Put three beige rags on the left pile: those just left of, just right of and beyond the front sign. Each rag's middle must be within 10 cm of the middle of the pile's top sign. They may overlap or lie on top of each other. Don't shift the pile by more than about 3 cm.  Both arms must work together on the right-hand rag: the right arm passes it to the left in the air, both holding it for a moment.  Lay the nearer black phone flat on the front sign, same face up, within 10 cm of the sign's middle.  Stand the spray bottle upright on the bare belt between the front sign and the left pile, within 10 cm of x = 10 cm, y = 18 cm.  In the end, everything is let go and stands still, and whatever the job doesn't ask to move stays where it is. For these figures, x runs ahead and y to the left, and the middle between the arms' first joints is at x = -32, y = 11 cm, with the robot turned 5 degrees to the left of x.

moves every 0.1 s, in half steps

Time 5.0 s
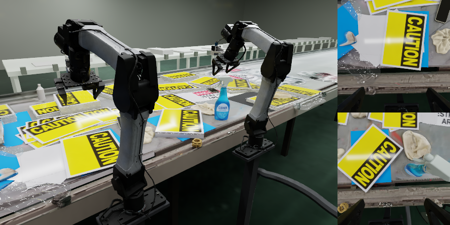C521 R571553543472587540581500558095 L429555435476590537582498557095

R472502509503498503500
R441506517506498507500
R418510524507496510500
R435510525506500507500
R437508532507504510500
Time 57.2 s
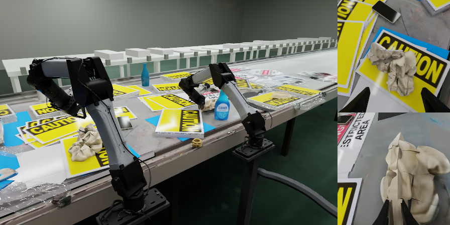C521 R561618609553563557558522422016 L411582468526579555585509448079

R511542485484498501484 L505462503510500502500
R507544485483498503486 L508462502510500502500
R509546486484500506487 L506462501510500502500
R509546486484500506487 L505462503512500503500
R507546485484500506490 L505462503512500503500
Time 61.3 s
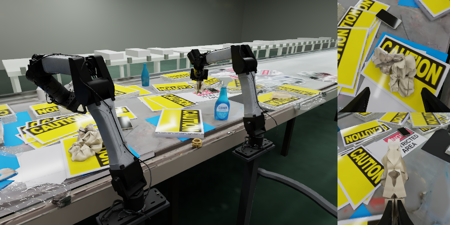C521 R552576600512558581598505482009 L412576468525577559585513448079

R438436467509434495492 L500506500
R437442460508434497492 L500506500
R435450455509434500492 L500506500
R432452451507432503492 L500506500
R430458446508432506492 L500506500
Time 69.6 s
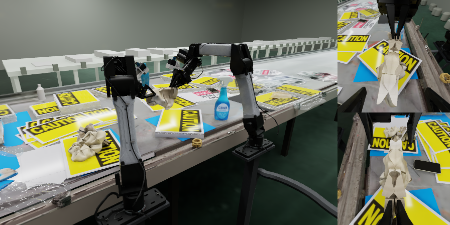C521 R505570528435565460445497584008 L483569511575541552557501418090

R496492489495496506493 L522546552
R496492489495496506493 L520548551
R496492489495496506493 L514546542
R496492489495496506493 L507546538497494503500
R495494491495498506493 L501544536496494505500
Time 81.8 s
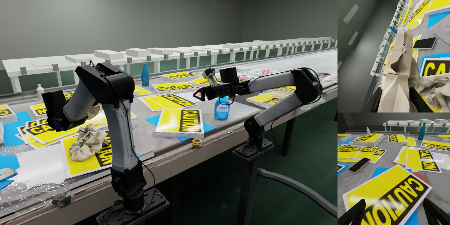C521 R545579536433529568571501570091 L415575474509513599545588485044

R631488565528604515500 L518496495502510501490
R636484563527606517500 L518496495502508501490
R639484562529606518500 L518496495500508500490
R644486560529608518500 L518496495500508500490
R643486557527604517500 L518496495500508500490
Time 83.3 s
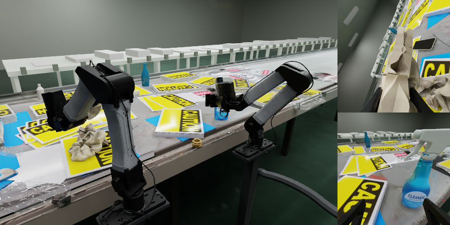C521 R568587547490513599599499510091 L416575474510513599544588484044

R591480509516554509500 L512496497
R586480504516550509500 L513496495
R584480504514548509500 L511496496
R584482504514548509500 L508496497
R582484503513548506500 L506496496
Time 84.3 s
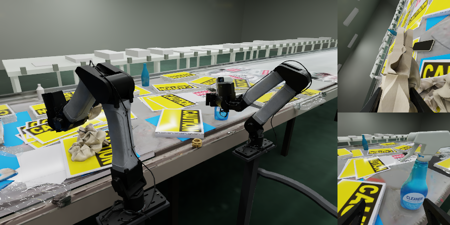C521 R569586548492511599600501508091 L417576473512512599544588484044

R581488502511546505500 L505494498
R581488502511546505500 L505494498
R581488502511546505500 L505494498
R581488502511546505500 L505496498
R581488502511546505500 L503494497
R581488502511546505500 L503494497
R574486501509544504500 L503494497
R564482501509538504500 L503496497
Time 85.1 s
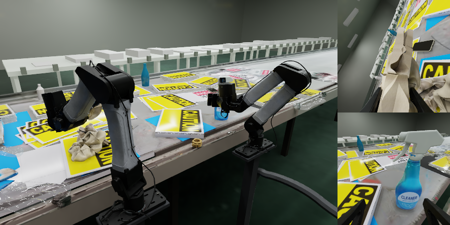C521 R572586548497510599600501502091 L417576473512512599544588484044

R553484500507534503500 L503494497
R548484500507530503500 L503496497
R547486499507530503500 L503496497
R545486499507528503500 L503496497
R545486499507528503500 L503496497
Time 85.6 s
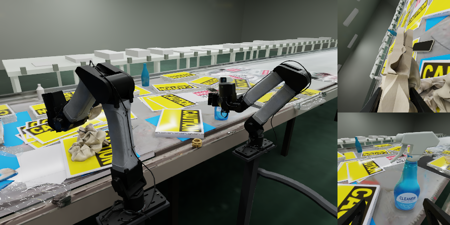C521 R573586548500509600600502500091 L417576473512512598545588484044

R545488499505528503500 L503494497
R545490499506528501500 L501494498
R545490499506528501500
R545490499506528501500
R545490499504528500500
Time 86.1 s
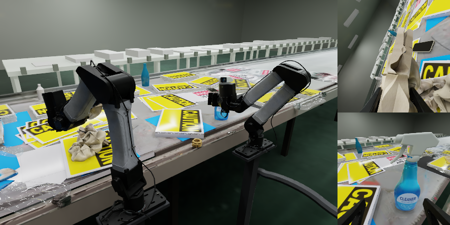C521 R573586548500509600600503500091 L417575473512512599544588484044

R545490499504528500500
R545490499504528500500
R545490499504528500500
R500500500500500500500 L500500500
hold
R504500500
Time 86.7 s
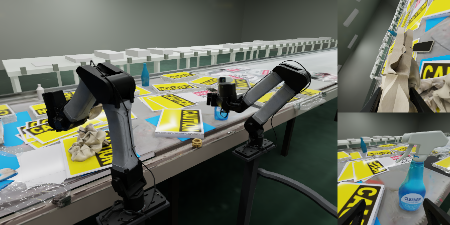C521 R570586548493509599600504507091 L417575473513512598544588484044

R522498501501514498500
R530496501503518499500
R532496502503520499500
R534496502503522499500
R537494502503522499500
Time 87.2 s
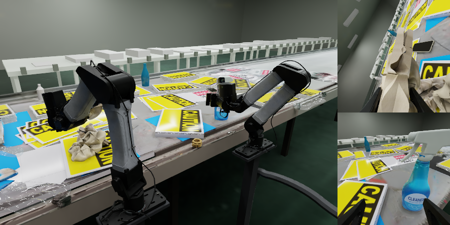C521 R568586548490510599599504510091 L417575473513512598544588484044

R537494502503524499500
R537494502503524499500
R537492502504524500500
R539492502504524500500
R539492502504524500500
R539492502504524500500
R539492502504524500500
R539492502504524500500
R537492502504524500500
R537492502504524500500
R537492502504522500500
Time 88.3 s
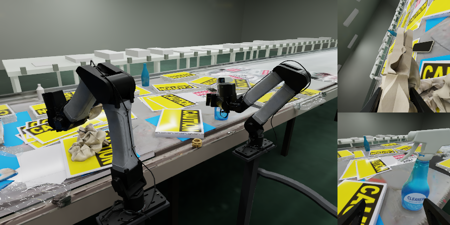C521 R569586548490510599599503510091 L417575473513512598545588484044

R536492503504522500500
R536492503504522500500
R534492502504522500500
R534492502504522500500
R534492502503522499500
R534492502503522499500
R534492502504522500500
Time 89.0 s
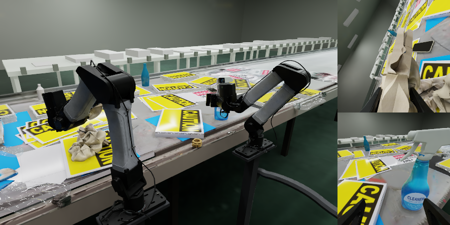C521 R569587548490510599600503510091 L417575473513512598545588484044

R534492502504522500500
R534490502504522500500
R534492502504522500500
R534492502504522500500 L494528493
R534492502504522500500 L488556488497500501490
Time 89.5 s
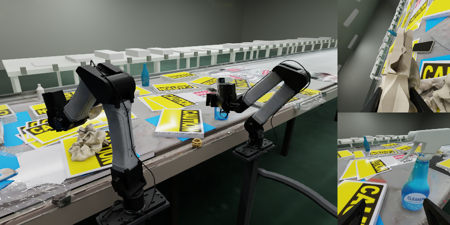C521 R569587548490510599599503510091 L418575473513512598544588484044

R535492501503522499500 L490554489
R535492501503522499500 L489568491
R532492502503520499500 L494564493
R530492501503520499500 L497554497
R530492501503518499500 L495554496
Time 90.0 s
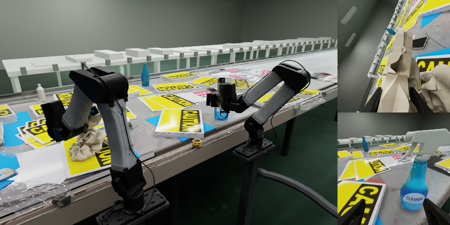C521 R569586548492510599600503508091 L416584471512514598546587482044

R530492501503518499500 L495546496
R530492503503518499500 L495548496
R528494502503518499500 L498542495
R528496502503518499500 L499536497
R528496502503518499500 L502534496
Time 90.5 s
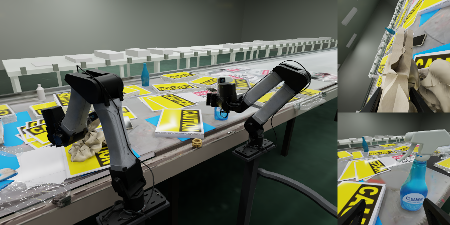C521 R570586548492510599600503508091 L415589471512513598545588483044

R528496502503518499500 L502540496
R528494502503518499500 L502544496
R528494502503518499500 L502546496
R526494501503516499500 L503544497
R524494500503514499500 L506542496495502496532
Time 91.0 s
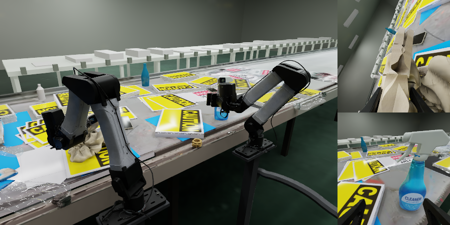C521 R570586548494509599600503506091 L415591471512511599542590485046

R522494501503514499500 L506538496494502495532
R522494501503514499500 L506538496494502495528
R522494501502514501500 L506536496494502495500
R522496501502514501500 L506534496494502495500
R522496501503514499500 L505532498494500493500
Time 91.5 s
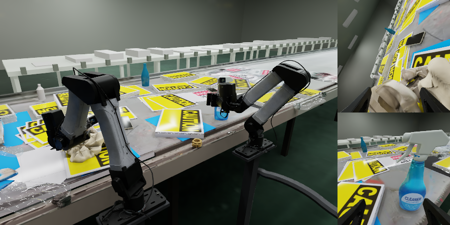C521 R570586548494509599600503506091 L415592471512512599542589484075

R522496501503514499500 L505530498496500494500
R522496501503514499500 L503530497496500494500
R522496499503514499500 L502528496496500494500
R522496499501514498500 L503528499495500496500
R522496499501514498500 L503528499495500496500
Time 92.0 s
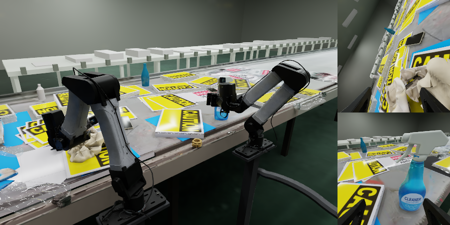C521 R570586548494509599600504505091 L415592471512512598542589484075

R522496501501514498500 L503528499495500496500
R522496501501512498500 L501528498496500494500
R522496501501512498500 L501528498496500494500
R520496500501512498500 L503524497
R520496500501512498500 L503518497
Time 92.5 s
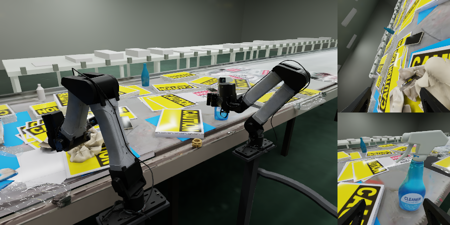C521 R571586548494509599600503505091 L415594471512513598543589483075

R520496500501512498500 L503518497
R520496500501512498500 L503516499
R520496500501512498500 L503516499
R518496499501510498500 L503516499
R513496500500508500500 L503516499
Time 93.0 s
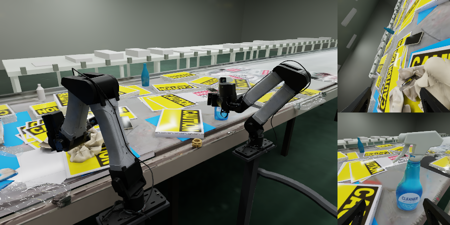C521 R572586548498509600600503502091 L415594471512513598543588483075

R508496502 L501516498
R504498500 L501514498
R504498502 L501510498
R502496501 L501506498
R502496501 L501506498
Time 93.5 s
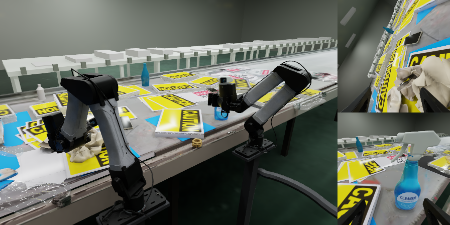C521 R573586548499509600600502501091 L416595471513514598544588482075

R502496501 L500504500
R501494503 L500504500
R501494503 L500504500
R501496503 L500504500
R501494503 L500504500
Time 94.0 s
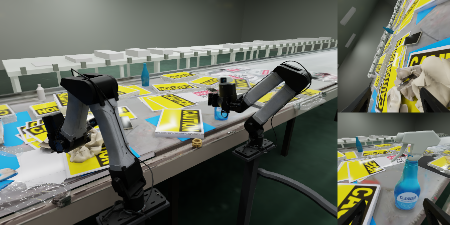C521 R573586548499509600600502501091 L416595471513514598545588482075

R501494503
R499494502
R499494502
R499494502
R499494502
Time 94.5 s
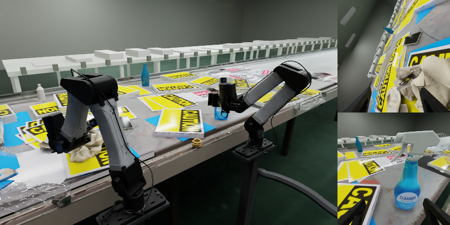C521 R573586548499509600600502501091 L416596471513514598545588482075

R499494502
R499494502
R499494502
R499494502
R499494502
R499494502
R499496502
R499496502
R499496502
R499496502
R499496502
R499496502 L494468495490492493511
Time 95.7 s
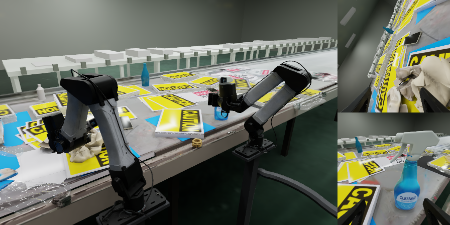C521 R573586548499509600600503500091 L416596471513514598545587482078

R499496502 L484436491481482485511
L467418491472474480514
L451414493470468479508
L441452495462464472505
L441490490458462463500
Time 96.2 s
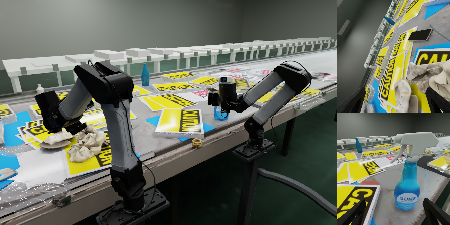C521 R573586548500509600600503500091 L410581471503523597552583478093

L436506490457462460500
L431508492458464463500
L426516494459464464500
L424524493458462461500
L429526492458460461500
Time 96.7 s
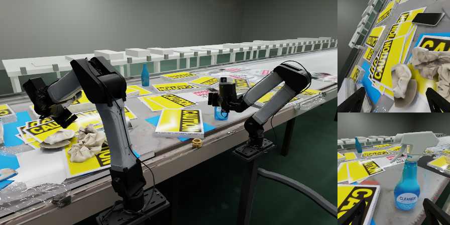C521 R573586548500509600600503500091 L394580473490547588572565474094

L429520492459460464500
L434524496459462464500
L436530501459462464500
L445538505461464465500
L461540508464468468500
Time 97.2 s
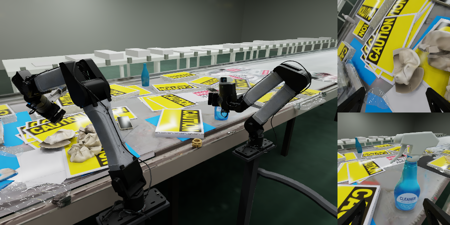C521 R573586548500509600600503500091 L378584475483566573586546478094

L475534506469472472500
L483528503473476477500
L486520502480478482500
L488516501483482484500
L492514503486484487500
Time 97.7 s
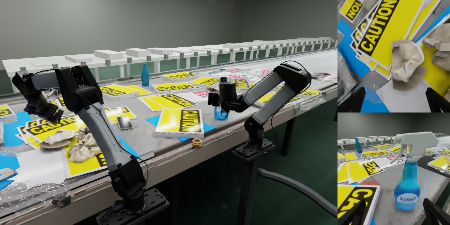C521 R573586548500509600600503500091 L373590477483576562593534483094

L494510504487486490500
L496508505489488491500
L495504506489490491500
L493504506491490491500
L499502502492492494500
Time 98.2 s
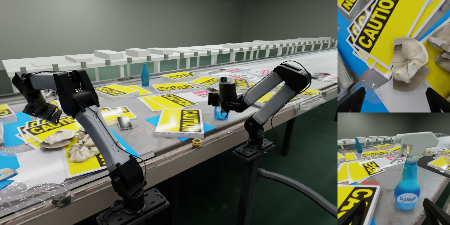C521 R573586548500509600600503500091 L370592479484580558595529486094

L505500498494494495500
L507496499495494496500
L504494502496496498500
L503492503
L503492503
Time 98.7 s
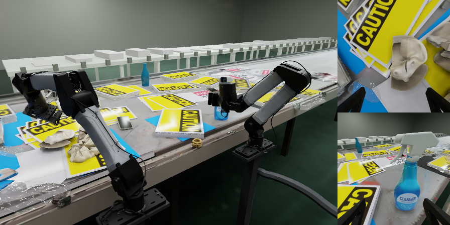C521 R573586548500509600600503500091 L371593478485581556595527487094

L503492503
L503492503
L503492503
L501492503
L503492503
L503494503
L502496501
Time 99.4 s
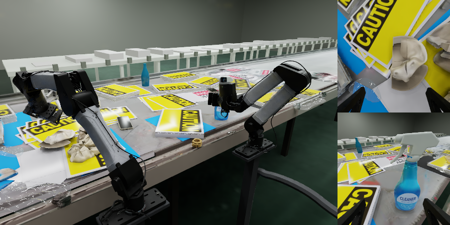C521 R573586548499509600600503500091 L371592479484581556595527487094

L502496501
L502496501
L502496501
L502496501
L502496501
L502496501
L502496501
L502496501
L499494502
L499494502
L497494501
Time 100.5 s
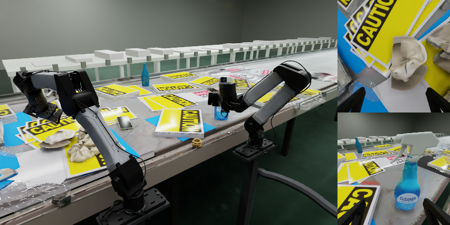C521 R573586548499509600600503500091 L371592479484582555595527487094

hold
hold
L500526509506506487500
L501552516514512475500
L503574521517516468500
L510582520519518465500
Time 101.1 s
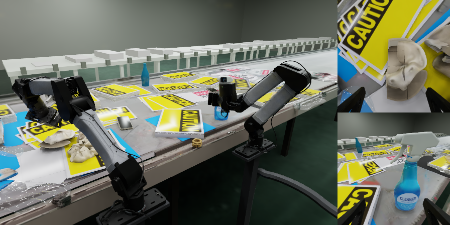C521 R573586548499509600600503500091 L371601482495581559597518485094

L508566517519516469500
L509548519520516476500
L510536520516514483500
L512534517514512489500
L508520510510508492500
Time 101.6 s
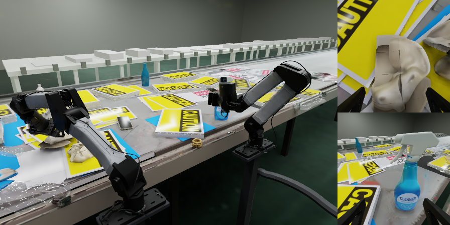C521 R573586548499509600600503500091 L372613485509577563598505481094

L507518510511506496500
L504522511508506497500
L502528510507506499500
L501520507507504499500
L502518505506504501500
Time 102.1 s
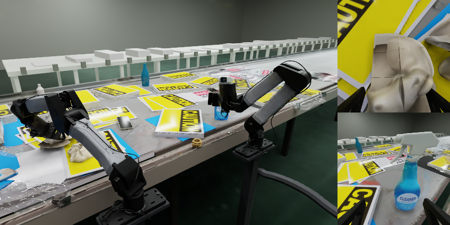C521 R573586548499509600600503500091 L372617486510576564598505480094

L504520506507504499500
L506518507505504498500
L506518507505504498500
L507522508503504497500
L510524507503504497500
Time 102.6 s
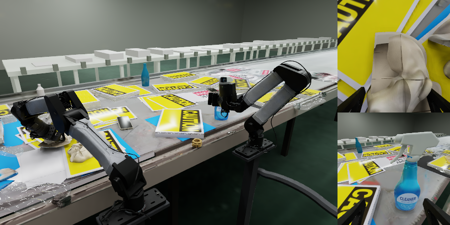C521 R573586548499509600600503500091 L371619486508575565598507480094

L511522505503504497500
L512518503503504495500
L514512504503504495500
L514510504503504495500
L512510503503504495500
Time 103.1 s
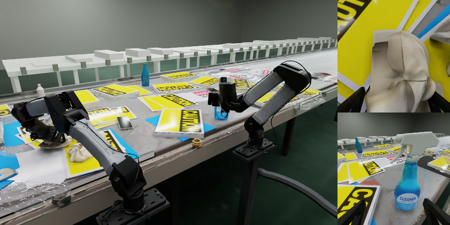C521 R573586548499509600600503500091 L371620486508575565598507480094

L512510503503504495500
L512508503502504496500
L512508503502504496500
L512508503502504496500
L512508503503504495500
L512508503503504495500
L512508503502504496500
L512508503
L510508502
L510508502
L510508502
L510508502
L510508502
L510508502
L510508502
L510508502
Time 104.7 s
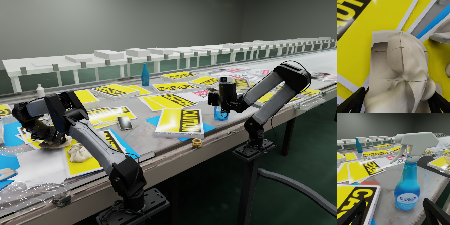C521 R573586548499509600600503500091 L371621487509575566598506480094

L508508502
L506506501
L506504501
L504504500
L504504500
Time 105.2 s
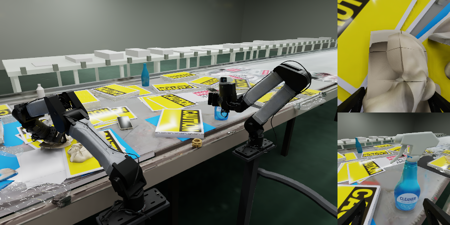C521 R573586548499509600600503500091 L372621487510575566598505479094

L504504500
L504504500
L504504502
L504502502
L504502502
L504502500
L504502500
L504502500
L504502500
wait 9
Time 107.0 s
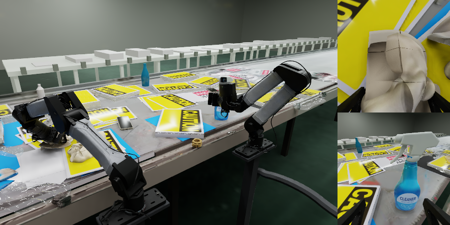C521 R573586548499509600600503500091 L372621487511574566598505478094

L500500500500500500460
L500500500500500500460
L501502498498500499460
L503504495497498497460
L501504494497498497460
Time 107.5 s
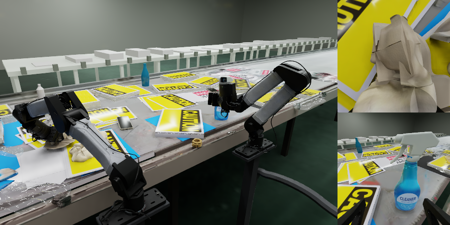C521 R573586548499509600600503500091 L372621488511573567597506478062

L501504494497498497460
L502488490
L504472486
L503472488
L501472487
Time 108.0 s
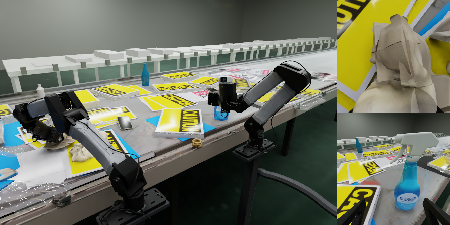C521 R573586548499509600600503500091 L372621487511574567597506478062

L501472489
L500472491
L498472490
L498470490
L498470490
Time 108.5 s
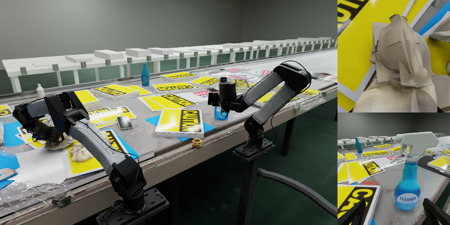C521 R573586548499509600600503500091 L373621487512574567597505478062

L498470490
L497470492
L497470492
L497470492
L497470492
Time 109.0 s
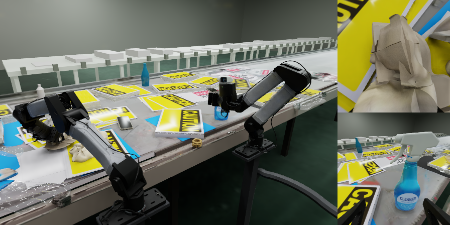C521 R573586548499509600600503500091 L373621487512574566597505478062

L497470492
L495470491
L497470492
L497470492
L495470491
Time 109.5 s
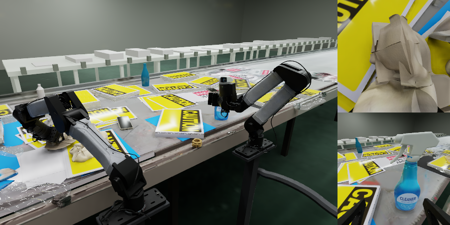C521 R573586548499509600600503500091 L373621487512574566597504478062

L495470491
L495470491
L495470491
L495470491
L494470493
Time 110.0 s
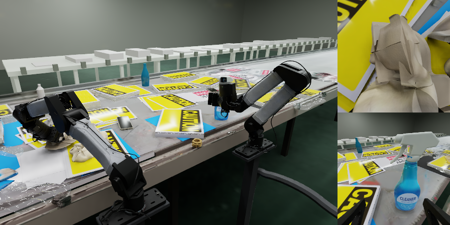C521 R573586548499509600600503500091 L373621487512574566597504477061

L494472495
L494472495
L491470496
L491470496
L491470496
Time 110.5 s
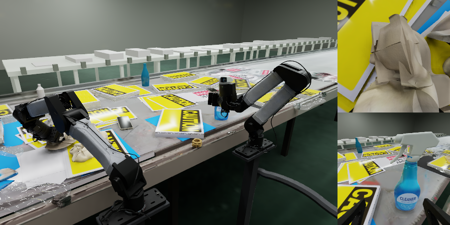C521 R573586548499509600600503500091 L374621487513574566597503477061

L491470496
L491470496502498505490
L491470496502498505490
L491470496502498505490
L490470498502498505490
L488470497502498505490
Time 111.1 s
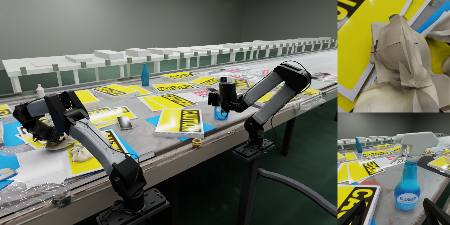C521 R573586548499509600600503500091 L374621486514574565597502477061

L488472497502498505490
L487474499502498505490
L486474498503498508490
L485474500503498508490
L485474500503498508490
